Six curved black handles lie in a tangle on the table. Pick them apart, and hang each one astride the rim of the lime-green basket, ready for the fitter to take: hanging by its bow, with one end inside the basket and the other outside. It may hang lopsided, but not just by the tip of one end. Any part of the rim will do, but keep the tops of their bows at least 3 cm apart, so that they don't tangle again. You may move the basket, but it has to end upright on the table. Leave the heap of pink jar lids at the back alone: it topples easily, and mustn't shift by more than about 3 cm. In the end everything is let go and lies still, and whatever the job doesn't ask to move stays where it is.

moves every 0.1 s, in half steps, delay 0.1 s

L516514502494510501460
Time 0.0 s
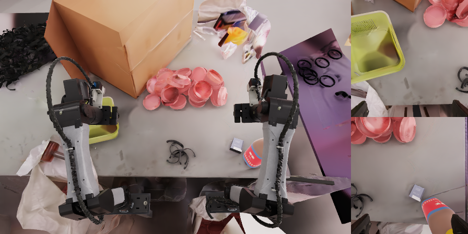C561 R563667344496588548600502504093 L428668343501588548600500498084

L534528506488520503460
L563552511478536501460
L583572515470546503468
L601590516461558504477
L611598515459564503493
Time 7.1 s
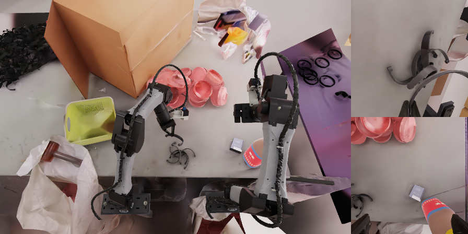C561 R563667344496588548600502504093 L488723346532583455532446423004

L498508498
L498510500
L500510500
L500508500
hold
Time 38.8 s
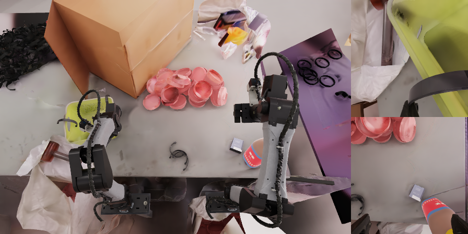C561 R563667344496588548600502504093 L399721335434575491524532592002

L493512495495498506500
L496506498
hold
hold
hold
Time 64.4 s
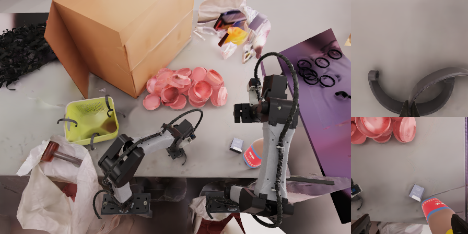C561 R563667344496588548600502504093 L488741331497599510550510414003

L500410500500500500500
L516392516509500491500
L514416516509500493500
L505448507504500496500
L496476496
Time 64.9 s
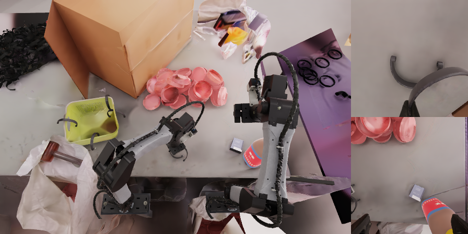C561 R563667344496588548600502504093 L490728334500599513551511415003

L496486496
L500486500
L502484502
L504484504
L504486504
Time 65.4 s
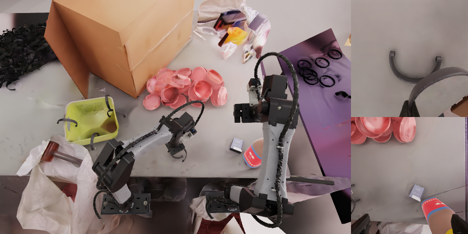C561 R563667344496588548600502504093 L489727333498599511550511414003

L504490502
L502494500
hold
hold
hold
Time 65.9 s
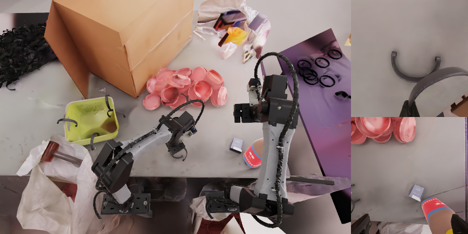C561 R563667344496588548600502504093 L490726333499599512551511415003

hold
L479478506507486507500
L458456511514472516500
L432428534528456521500
L411414554535448524500
L387412574543438525500
L370412584547432528500
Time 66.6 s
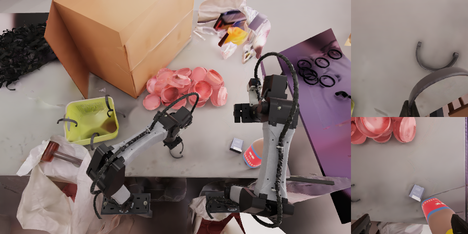C561 R563667344496588548600502504093 L478711342486595528570530435003

L360416581547430530500
L358414576547430530500
L353412554547430530500
L347408533547430528500
L345404500549430528500
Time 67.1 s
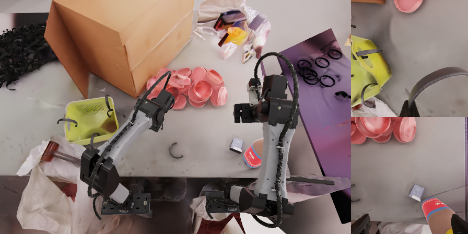C561 R563667344496588548600502504093 L455696354461583540583550477003

L343402478549428528500
L352404459553430526500
L359410450557430527500
L361452444562428523500
L362494442566424522500
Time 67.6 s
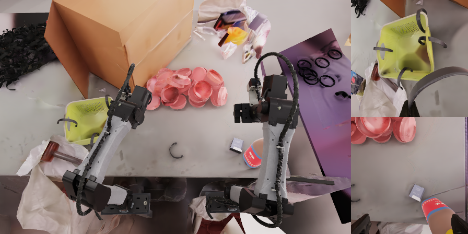C561 R563667344496588548600502504093 L424678345432561540573557537003

L384564455564422521500
L415606472566422520500
L447632490558430519500
L464636496552436518500
L475622503542446519500
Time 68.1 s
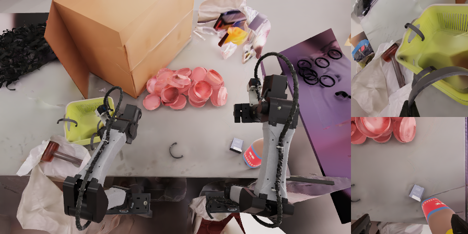C561 R563667344496588548600502504093 L411699338415547522546548575003

L481610504534456520500
L485588504520472516500
L488574501508486515500
L487552494501494512500
L487538488492498513500
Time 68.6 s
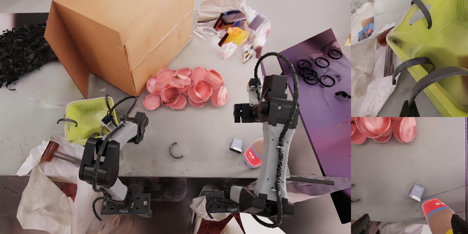C561 R563667344496588548600502504093 L410718340410542510529542586003

L487524486490500513500
L489516487490500513500
L489510487491502511500
L489510487491502511500
L489510487491502511500
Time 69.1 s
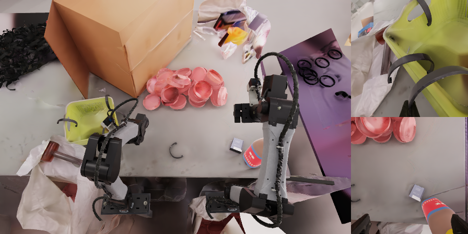C561 R563667344496588548600502504093 L409720340410541510529541587003

L489508487489500511500
L491506489491500509500
L493504493493500507500
L495500493495500506500
L498498498
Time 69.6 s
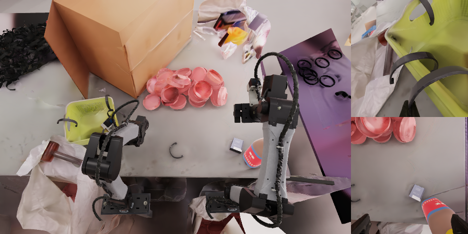C561 R563667344496588548600502504093 L408720339408538509527546585003

hold
hold
hold
hold
hold
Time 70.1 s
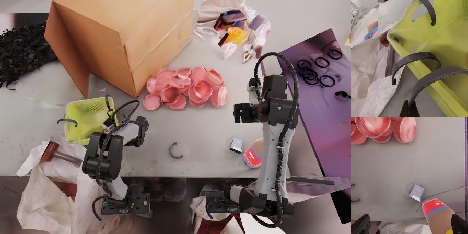C561 R563667344496588548600502504093 L408720338407537508526547584003

hold
L502500502502500498517
L502500502500500498517
L502500502500500498510
hold
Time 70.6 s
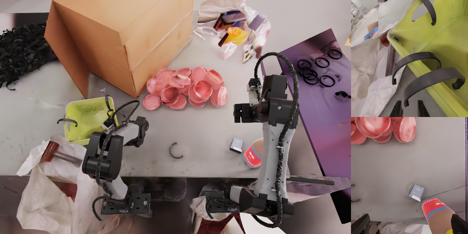C561 R563667344496588548600502504093 L408720338407537508526547584019

hold
hold
hold
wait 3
L506490487496498500500
L511480473494498499500
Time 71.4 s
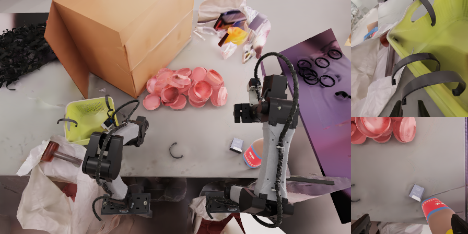C561 R563667344496588548600502504093 L408720338407537508526547584019

L525472473492502497506
L541468478493510493506
L560474489494526483500
L571484494493540475500
L585496492487556470500
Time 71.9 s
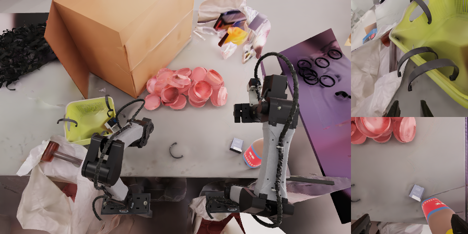C561 R563667344496588548600502504093 L416715337411542517538548579025

L596510489482564468500
L610518490480574465500
L618520493480578463500
L625520494482582462500
L631520497484584462500
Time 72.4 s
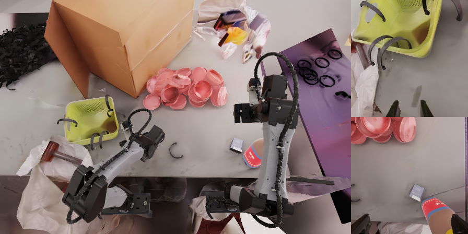C561 R563667344496588548600502504093 L437714334438562549578541547025

L635520497484586460500
L639520498486588460500
L645516498489590458500
L653512497491594457500
L655508498493594455500
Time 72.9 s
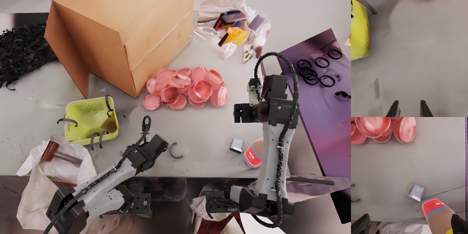C561 R563667344496588548600502504093 L462717331489578562598520492025

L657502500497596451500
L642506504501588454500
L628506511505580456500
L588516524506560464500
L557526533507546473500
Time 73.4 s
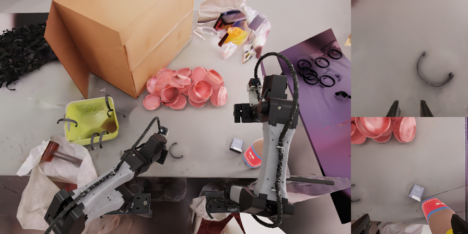C561 R563667344496588548600502504093 L479723331529580552587499451025

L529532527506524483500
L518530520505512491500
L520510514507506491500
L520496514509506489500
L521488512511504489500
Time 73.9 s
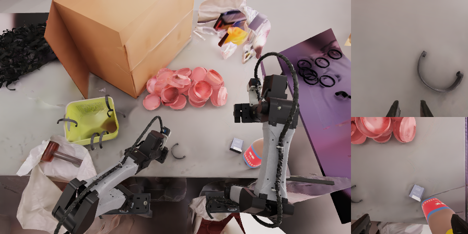C561 R563667344496588548600502504093 L480729333532582548585497448025

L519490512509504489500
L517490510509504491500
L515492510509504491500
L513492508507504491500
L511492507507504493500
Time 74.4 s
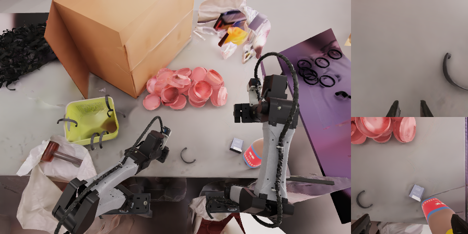C561 R563667344496588548600502504093 L480729334534580549585496447025

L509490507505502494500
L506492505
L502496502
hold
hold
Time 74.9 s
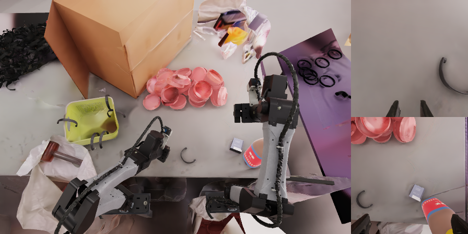C561 R563667344496588548600502504093 L482728334537578550584495446025

hold
L490506479483482512500
L480512460465466524500
L498492447452454535500
L510476445445446542500
L540466452447448540500
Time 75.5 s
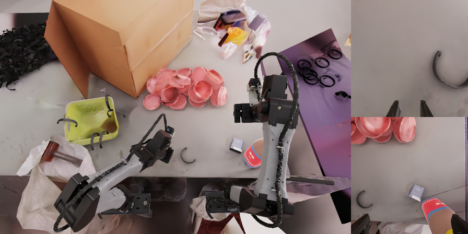C561 R563667344496588548600502504093 L489724329522590537591495458025

L553468458451450541500
L540504480462460534500
L522536501471468527500
L488554503481480522500
L480550502490488519500
